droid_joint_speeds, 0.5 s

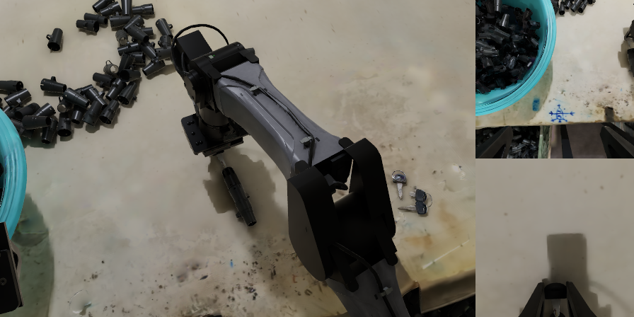R joints 15 147 135 -68 2 7, 519 -57 25, 17 2 -99, 13 -99 1, 22. L joints 12 78 100 -83 6 11, 283 233 310, 48 1 -88, -1 -100 -2, 92. Camera 107 23 700, 48 -14 -86, -28 -96 0

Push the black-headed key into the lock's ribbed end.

[0.00, 0.01, 0.02, -0.11, -0.01, 0.00, 0.84, 0.00, 0.00, 0.00, 0.00, 0.00, 0.00, 0.00]
